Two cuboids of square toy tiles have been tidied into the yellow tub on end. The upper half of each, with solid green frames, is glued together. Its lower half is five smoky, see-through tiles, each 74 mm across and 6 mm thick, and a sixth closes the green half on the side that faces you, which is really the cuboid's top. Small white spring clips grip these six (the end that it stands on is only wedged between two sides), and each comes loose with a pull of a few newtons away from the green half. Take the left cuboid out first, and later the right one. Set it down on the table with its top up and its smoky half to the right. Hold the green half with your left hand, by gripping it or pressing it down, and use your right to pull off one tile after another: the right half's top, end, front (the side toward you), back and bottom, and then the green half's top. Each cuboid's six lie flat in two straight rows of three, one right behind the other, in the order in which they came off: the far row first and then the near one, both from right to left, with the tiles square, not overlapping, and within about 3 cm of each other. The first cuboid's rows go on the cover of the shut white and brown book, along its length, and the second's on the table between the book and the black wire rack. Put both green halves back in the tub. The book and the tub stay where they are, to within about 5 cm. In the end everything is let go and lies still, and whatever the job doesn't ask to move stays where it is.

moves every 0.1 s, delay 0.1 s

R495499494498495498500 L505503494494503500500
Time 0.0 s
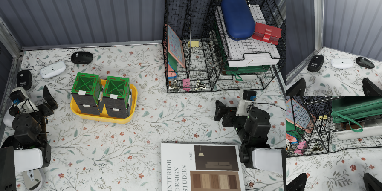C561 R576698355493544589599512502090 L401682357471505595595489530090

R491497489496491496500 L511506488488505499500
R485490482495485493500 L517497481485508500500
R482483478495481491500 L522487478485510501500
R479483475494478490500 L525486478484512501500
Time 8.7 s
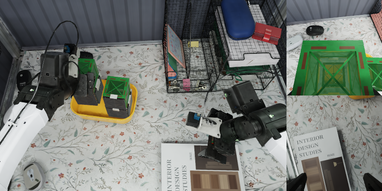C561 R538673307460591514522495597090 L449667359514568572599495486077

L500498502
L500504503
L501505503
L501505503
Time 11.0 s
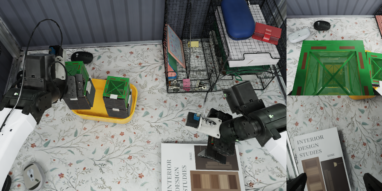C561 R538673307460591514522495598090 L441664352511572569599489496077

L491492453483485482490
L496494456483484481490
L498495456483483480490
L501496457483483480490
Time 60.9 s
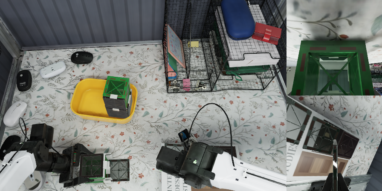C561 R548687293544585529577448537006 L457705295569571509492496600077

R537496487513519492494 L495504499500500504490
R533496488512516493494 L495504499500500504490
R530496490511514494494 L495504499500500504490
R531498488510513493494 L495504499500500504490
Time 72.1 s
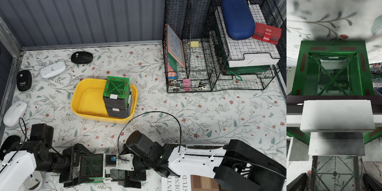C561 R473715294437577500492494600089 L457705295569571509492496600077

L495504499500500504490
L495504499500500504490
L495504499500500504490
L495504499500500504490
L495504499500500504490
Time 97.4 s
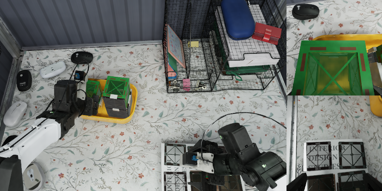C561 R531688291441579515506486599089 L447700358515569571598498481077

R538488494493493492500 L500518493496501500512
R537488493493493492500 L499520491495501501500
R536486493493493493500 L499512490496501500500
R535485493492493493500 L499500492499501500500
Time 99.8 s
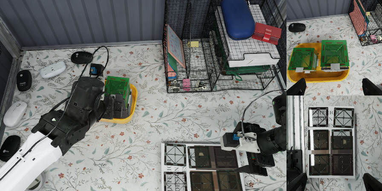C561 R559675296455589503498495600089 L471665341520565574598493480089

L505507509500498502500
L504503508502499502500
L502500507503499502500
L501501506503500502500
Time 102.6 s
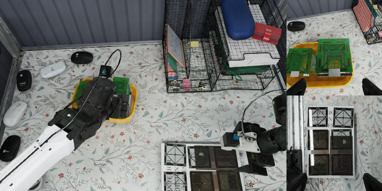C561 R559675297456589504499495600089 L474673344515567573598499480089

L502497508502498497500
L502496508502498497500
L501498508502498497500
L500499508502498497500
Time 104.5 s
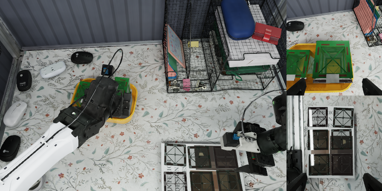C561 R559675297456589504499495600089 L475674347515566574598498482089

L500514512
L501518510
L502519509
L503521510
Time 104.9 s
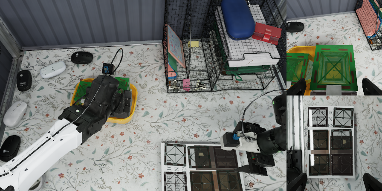C561 R559675297456589504499495600089 L475678351514565575599497484089

L503523510
L502524508
L501524506498502500500
L502516504498503500500
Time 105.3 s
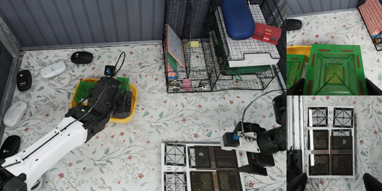C561 R559675297456589504499495600089 L474685354513565575599498485089

L502508502499503500500
L502503500
L502502499
L502503498
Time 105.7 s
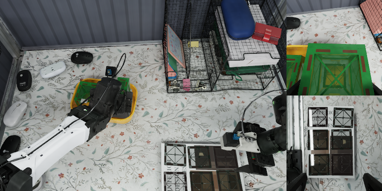C561 R559675297456589504499495600089 L475688355513565575599498485089

L501503498
L501503498499502500460
L500502498499501500460
L500501499499501500460
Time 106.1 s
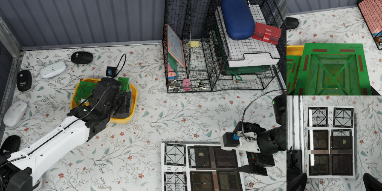C561 R559675297456589504499495600089 L475688355514566574599498483077

L499501499499500500460
L499501499499500500460
L494500495496501502490
L489499492492502504490
L489489493493502503490
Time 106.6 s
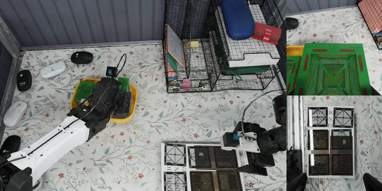C561 R559675297456589504499495600089 L475688355515566574598498482077

L490480494494501503490
L492467495497500502490
L495455497
L498445500
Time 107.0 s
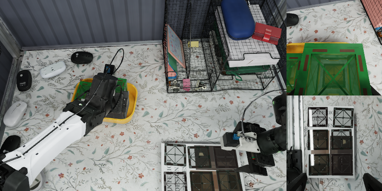C561 R559675297456589504499495600089 L472687353514572568598499481077

L501435504506500498490
L502435507509500497490
L503439508510500496490
L502450506510500496490
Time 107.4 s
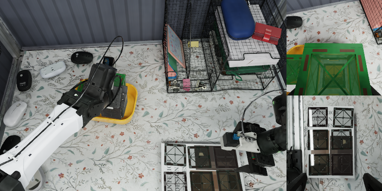C561 R559675297456589504499495600089 L472679354513575565598500481077

L502457505510500496490
L501462505510499496490
L501462506510499496490
L502461507510499496490
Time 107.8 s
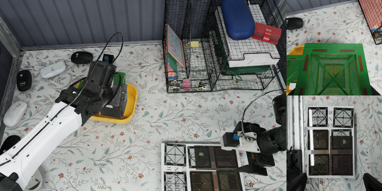C561 R559675297456589504499495600089 L472677353513575565598500480077

L502461507511499496490
L502463507511499496490
L501471506509499497490
L501484506506499498490
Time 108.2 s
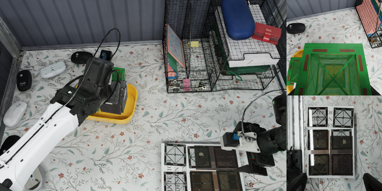C561 R559675297456589504499495600089 L472670354515571569598499480077

L501496506
L501503503
L500505502
L500506502
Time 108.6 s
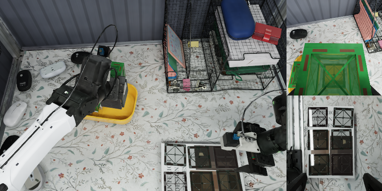C561 R559675297456589504499495600089 L472665355516568572598498481077

L500506501
L501506500
L501507500
L500507500
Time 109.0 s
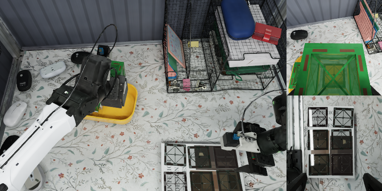C561 R559675297456589504499495600089 L472665356515567573598498481077

L500507500
L500507500
L500506499
L500505499
L500503499
L500502499
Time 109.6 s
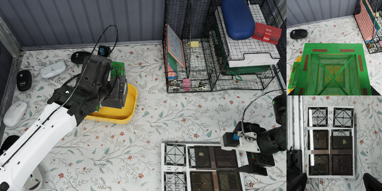C561 R559675297456589504499495600089 L472666356515568572598498481077

hold
hold
R499500501 L499498494498498496490
R499501502 L497495489497495492490
L496488481496491486490
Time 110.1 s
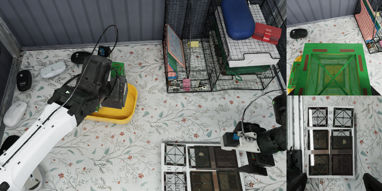C561 R559675297455589504499495600089 L472667356515568572598497482077

L494481474495489481490
L493475468494487478490
L492471465494486476490
L491477465492485475490
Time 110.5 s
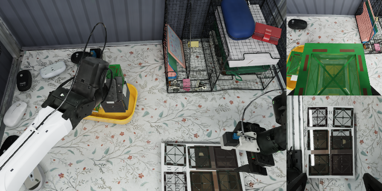C561 R559675297456589504499495600089 L471664351517569571598482494077

L491486464490485476490
L492495464487485476490
L493501463485486477490
L493505463484486477490
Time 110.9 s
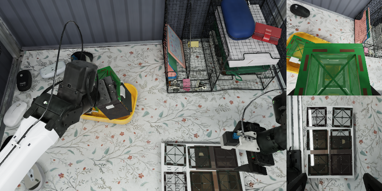C561 R559675297456589504499495600089 L469659344520569569593464508077

L493507462484486477490
L494511462483486477490
L495513462482487478490
L496516463482488478490
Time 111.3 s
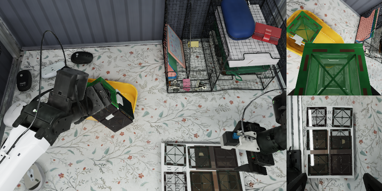C561 R559675297456589504499495600089 L465663336524575562580449531077

L497518462481488478490
L497518461481488478490
L498517461481489477490
L499516462480489477490
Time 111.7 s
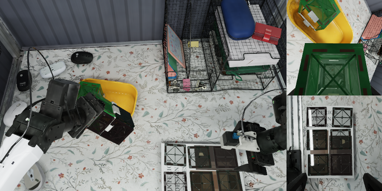C561 R559675297456589504499495600089 L462670328529579554565442550077

L500516462480489477490
L502515462479490478490
L503515461479490478490
L504514461478490478490
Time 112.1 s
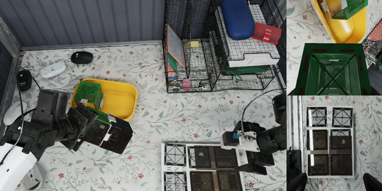C561 R559675297456589504499495600089 L458677321536582545546442567077

L505513460477490478490
L505512460476490478490
L506511460475490478490
L506511460475490478490
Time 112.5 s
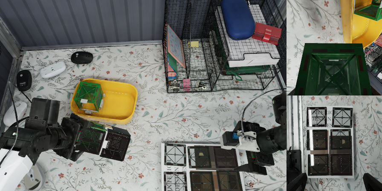C561 R559675297456589504499495600089 L456683314542583537528450582077

L507510459474490478490
R491500500501500501500 L508508459473491478490
R483500500501500502500 L509506459472491478490
R471500499501500503500 L510507460471491478490
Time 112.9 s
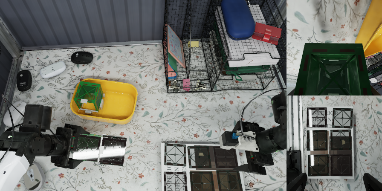C561 R558675297455589504498495600089 L453688308549583528510463592077

R465501498501501504500 L511511459469491478490
R462502498500502505500 L512520461471492479490
R461502500500504505500 L513525464474493480490
R460502502500505505500 L514522470480496483490
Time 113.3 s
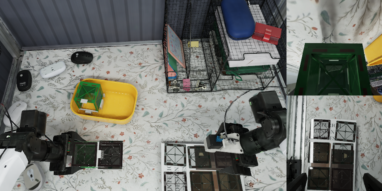C561 R546675296452588501493495600089 L451696302555582518497481598077

R459501503501505505500 L515517477485497485490
R459500505501506506500 L516504484490499487490
R459500506501506506500 L515496485492499487490
R459500507502506506500 L513493484491499489490
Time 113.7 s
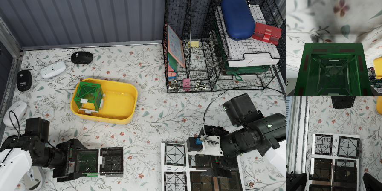C561 R533676294449586499492496600089 L451703299558580513494489599077

R458500507502505506500 L513493482490499490490
R458502508502505505500 L512493481490499490490
R458503510502505505500 L512493481490499490490
R458503511502506504500 L512493481490500490490
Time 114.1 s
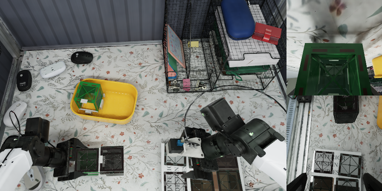C561 R519675292444583498491497600089 L452703300559580514493488599077

R458503512503506505500 L511493483491500491490
R457501512504506505500 L509493486492500493490
R456499513505505506500 L506495488493500495490
R455497514505505506500 L504497492495500497490
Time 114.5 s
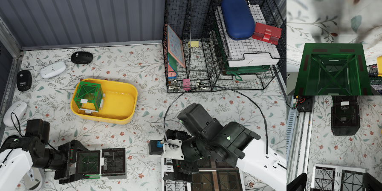C561 R507678291442582495491499600089 L454702297564576510492494600077

R453494515506505507500 L502498495497500498490
R451490516506505508500 L500504500500500500490
R451489515507504509500 L499508504
R450489515506504509500 L499513504
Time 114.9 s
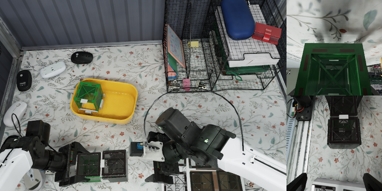C561 R494679290441580494491500600089 L455702295566575507492498600077

R451490514506504509500 L499515505
R450491514506504510500 L499514503
R453491514506504510500 L499512503503500501490
R463490515506504509500 L499509503
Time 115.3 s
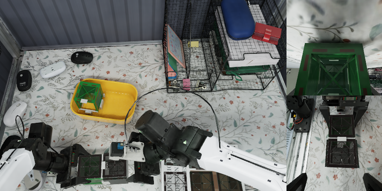C561 R481680290438578494490500600089 L455706294566575506492499600077

R472496515507504508500 L498509503
R479501515507504508500 L497509502
R482505514507504507500 L496509501501500503490
R485509512506503506500 L496509501500500504490
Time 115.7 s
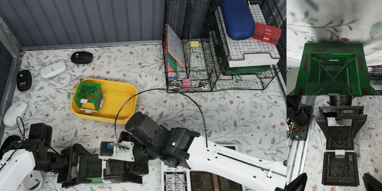C561 R474681291434575496491498600089 L456705295568573507492498600077

R490511510505503504500 L496509501500501504490
R493509509504503503500 L496509501500501504490
R495507509504503503500 L495508501500501504490
R495507509504503502500 L495508500500501505490
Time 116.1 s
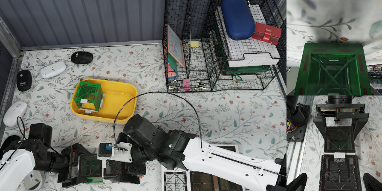C561 R472684291433574496492497600089 L456705295569572508491498600077

R496509508504503502500 L495508499500501505490
R496510508504503501500 L495508499500500505490
R497507508504503502500 L494508499500500505490
R496504509504503502500 L495508499500500505490
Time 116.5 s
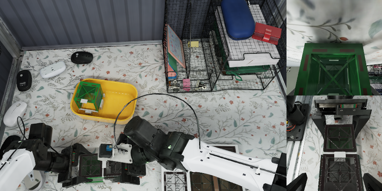C561 R472686291434575496492498600089 L456705295569572508492497600077

R496501509504502502500 L495508499500501505490
R496500509504502502500 L495508499500501505490
R496500509504502502500 L495508499500500505490
R496500509504502502500 L495508499500500505490
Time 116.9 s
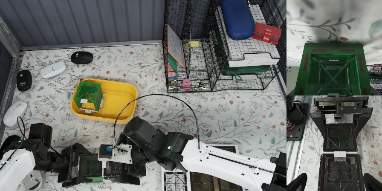C561 R472687291434575497492498600089 L456705295569572508492497600077

R496500508504502502500 L495508499500500505490
R498500506503502502500 L494508499500500505490
R499501504 L494508499500500505490
R500501502 L495508499500500505490
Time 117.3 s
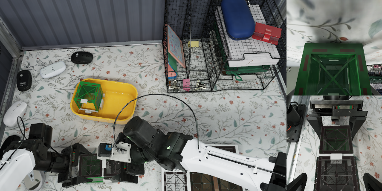C561 R471687293432574500494495600089 L456705295569572508492497600077

L495508499500500505490
L495508499500501505490
L495508499500500505490
L495508499500500505490
